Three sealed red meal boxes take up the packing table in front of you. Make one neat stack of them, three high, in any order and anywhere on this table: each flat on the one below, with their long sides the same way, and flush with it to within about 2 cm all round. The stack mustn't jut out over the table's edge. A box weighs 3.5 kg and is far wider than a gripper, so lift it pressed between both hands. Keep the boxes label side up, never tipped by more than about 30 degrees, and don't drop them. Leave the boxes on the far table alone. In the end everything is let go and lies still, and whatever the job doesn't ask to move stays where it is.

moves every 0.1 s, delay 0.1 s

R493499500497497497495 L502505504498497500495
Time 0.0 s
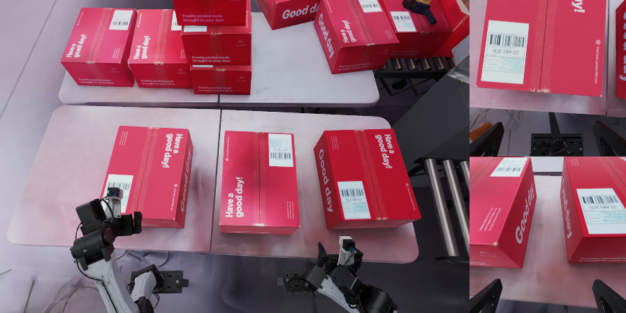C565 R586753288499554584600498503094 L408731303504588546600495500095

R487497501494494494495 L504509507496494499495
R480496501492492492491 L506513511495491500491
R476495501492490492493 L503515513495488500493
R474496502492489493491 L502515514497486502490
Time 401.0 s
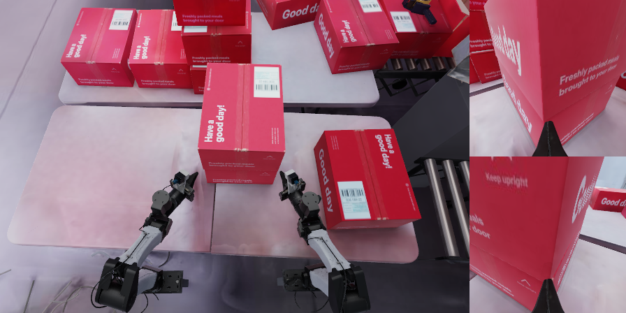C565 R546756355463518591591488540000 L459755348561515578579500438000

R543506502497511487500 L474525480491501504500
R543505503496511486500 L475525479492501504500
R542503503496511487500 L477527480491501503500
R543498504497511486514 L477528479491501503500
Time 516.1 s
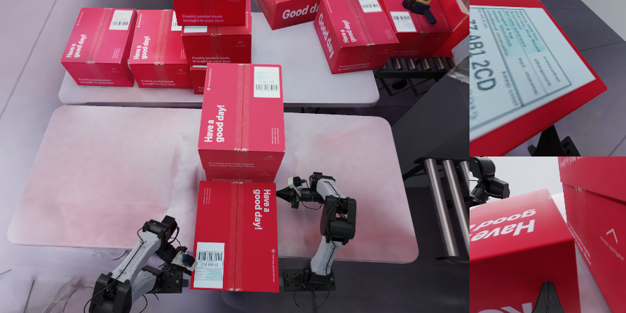C565 R540780340401513509511518598000 L459779263559557442448471420000

R483496493496495502500 L498500499502501502500
R483496493496495502500 L498501499
R484496492497495502500 L497501499
R484496492497495502500 L497501499
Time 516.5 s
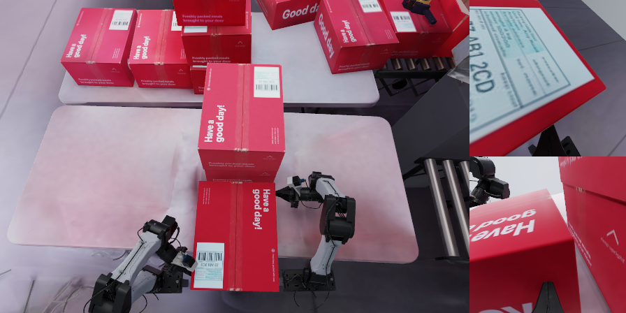C565 R540780340401513508510518598000 L459778263558557442447472420000

R484496492497495502500 L497501499
R484496492497495502500 L497501499
R484496492497495502500 L497501499
R484496492497495502500 L498501499
R484496492497495502500 L498501499
R484496492497495502500 L498501499
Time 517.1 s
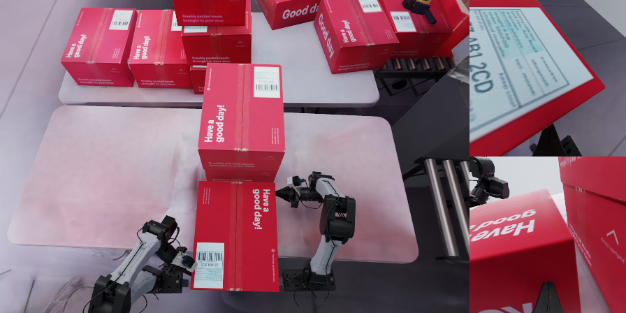C565 R540780340401513508510518598000 L459778263558558443447473419000

R484496492497495502500 L498501499
R484496492497495502500 L498501499
R484496492497495502500 L499501499
R484496492497495502500 L499501499
R484496492497495502500 L499501499
R484496492497495502500 L499501499
R484496492497495502500
R484496492497495502500
R492495495499497501500 L497498504500495500500
R499494497502500500500 L496495509501489499500
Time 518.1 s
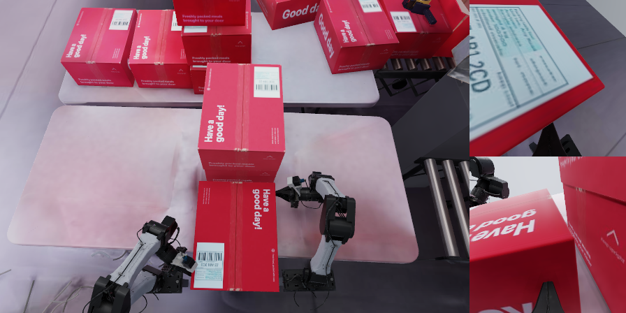C565 R540780340401513508510518598000 L459778263557558443447472420000

R507494499504502498500 L495493512502484498500
R514493501506504497500 L495492512502483498500
R521481501505506493500 L496496513498486497500
R525469500504507489500 L496501515495488496500
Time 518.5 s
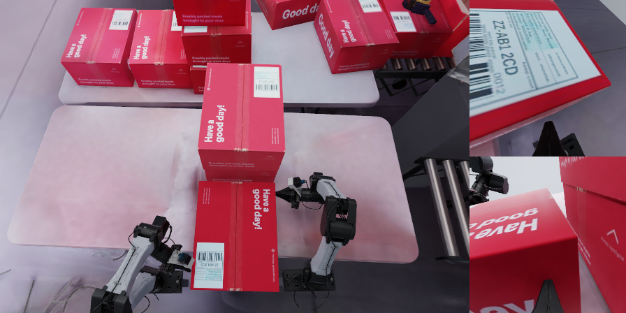C565 R541779339402515510512516598000 L457776266566560455460477411000

R526463500503508488500 L497503516494491495500
R516460493501507486500 L497505518495492494500
R508463487498506485500 L497505520497492493500
R503471487497504487500 L498504518500493494500
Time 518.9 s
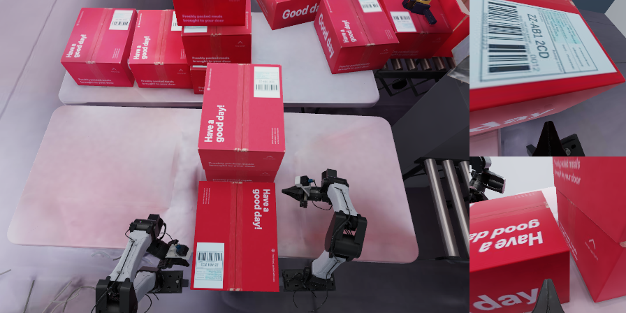C565 R547768338405525518521509597000 L454778271571556457470470410000

R495476483497503487500 L498504520501492494514
R486481479496501486500 L498505522502492494507
R482482478497500486500 L498505523502491494500
R479482477499499486500 L498506524502491494513
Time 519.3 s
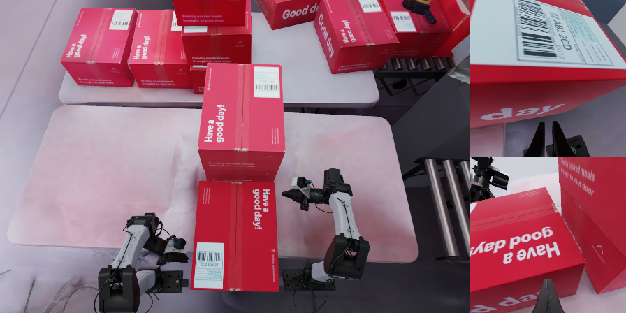C565 R544760332409538518522508597000 L453780276575553461476467409008

R478487477499500486500 L497506524502491494517
R477490477499499486500 L497507525502491494510
R476491475500500486500 L498509525502491493519
R476491476502501486500 L499511524502490493519
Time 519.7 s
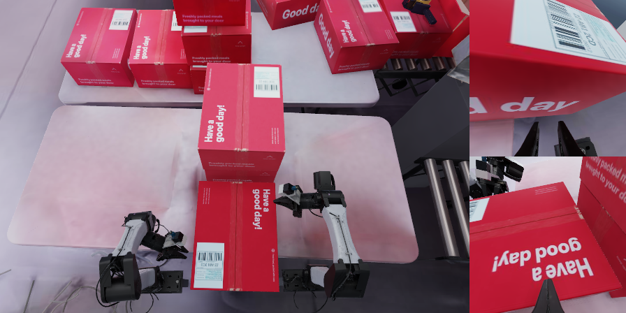C565 R534755322414550512518507598000 L451782281580550465482465408025

R478492479502502487500 L499511523502490493511
R478491479503504487500 L500514522502489492519
R479492480503505487500 L502518520501488490519
R483492486503506489500 L503517516500489491510
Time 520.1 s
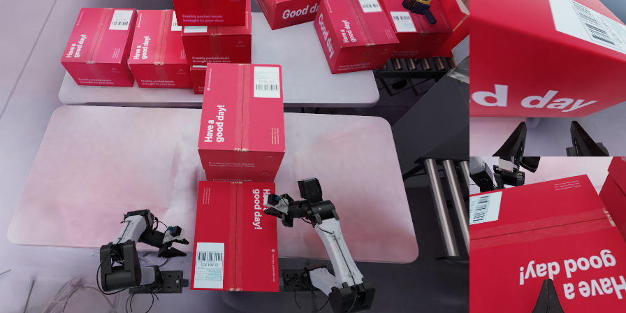C565 R524753311422562508514506599000 L450786286584545471488464408053

R484489486504509490500 L503520513500488490519
R483487486505511490500 L502522514500486489519
R487485492506510493500 L502518511500488491511
R488481493506513495500 L501520509500487491519
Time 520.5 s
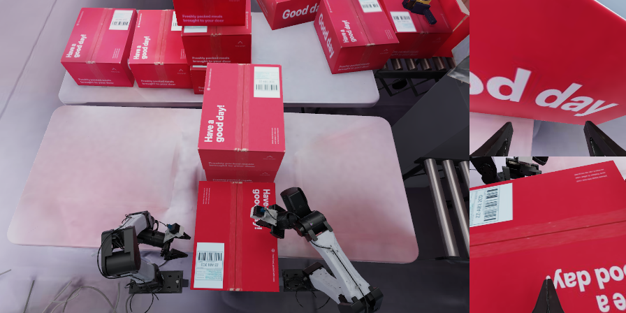C565 R517754301431572506515506599000 L451792289590538477494460409076

R488479494506515495500 L501522509501485490519
R483479484506515495500 L501518507500487491511
R484478482506517496500 L501511506502491494500
R488482483505520497500 L500503507506495497500
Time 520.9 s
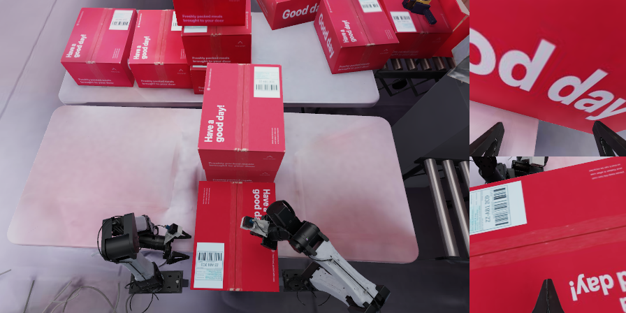C565 R511752292439578511520503598000 L451799289594531485500455410094

R489485484504522498500 L500500505504496497500
R489487484504522499500 L500500503503496497500
R489487483504522500500 L501500502502496497500
R487488483505521501500 L501500502502496498500
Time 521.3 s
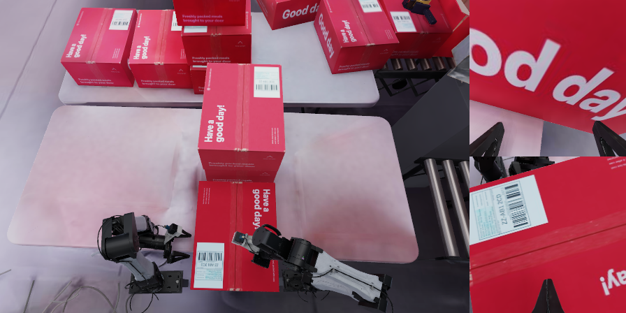C565 R507753281447583517529499596000 L451799290594530487501458409094

R486491482506521502500 L501500501502497498500
R485492480508520504500 L501499500501497498500
R485490478509520506500 L501499500501497497500
R483488477510519509500 L501499500501497497500
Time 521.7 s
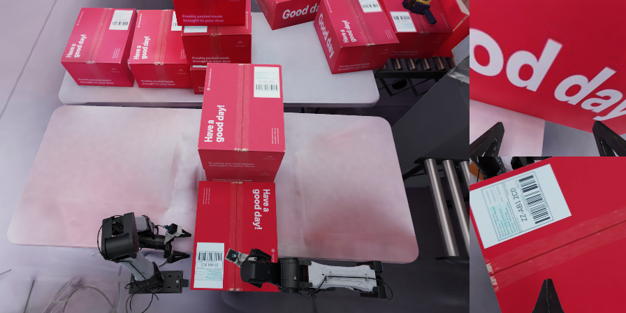C565 R504755268455586525538493592000 L450799290594531488502459409094

R482487476511518511500 L501499500501497497500
R485486487509515512500 L501499501501497497500
R486487486510514513500 L501499500500497497500
R485488482511512514500 L501499500500497498500
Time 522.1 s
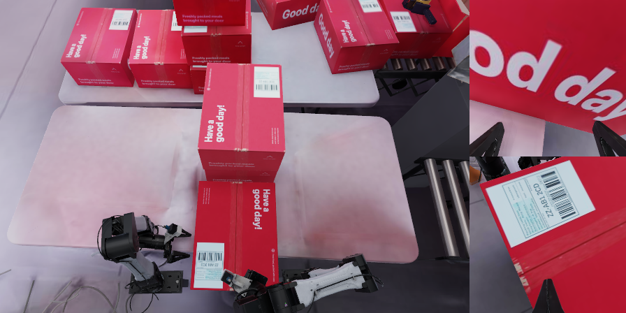C565 R501757257457583535544485588000 L450799291595530488502460409094

R485489479511510514500 L501500499500497498500
R485495476511509514500 L501500499500498498500
R486498477512509515500
R487499475512507516500
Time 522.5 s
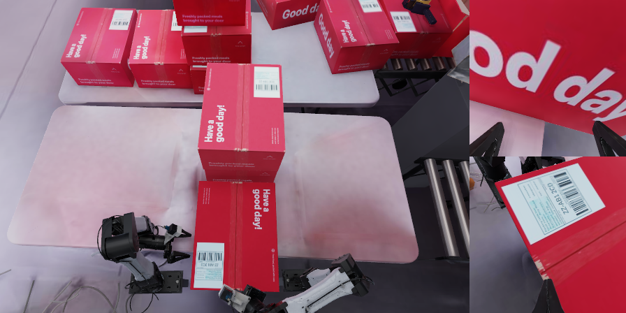C565 R499760248455577546548478585000 L451799290595530489502459409094

R488506477513506515500
R489510480513506516500
R490516481514506515500
R493524485514506513500
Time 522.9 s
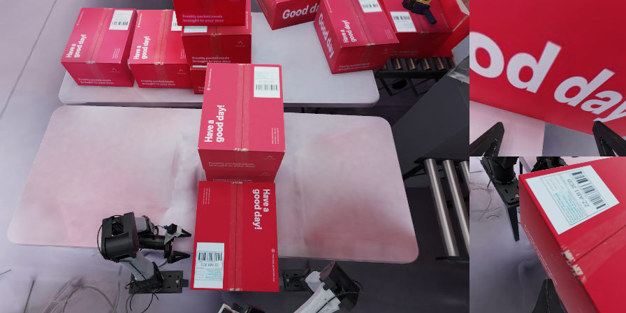C565 R497766237451568555550470581000 L451799290595529490502459409094

R495528489514506512500
R496529493514505512500
R497530497514505512500
R498531501514505512500
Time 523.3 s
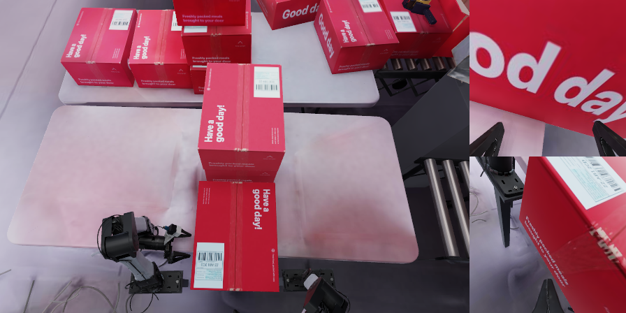C565 R498779232452558566554460574000 L451799290595528490503460409094

R498532503514505512500
R499532506513504512500
R501532508513503512500
R502531509513502511500
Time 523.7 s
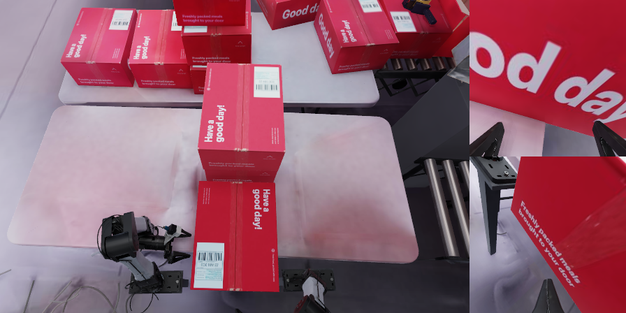C565 R500793233454546576559452565000 L451799290595528490503460409094

R503531509512501512500
R505531510512500512500
R506529511512499511500
R501525509509499509500
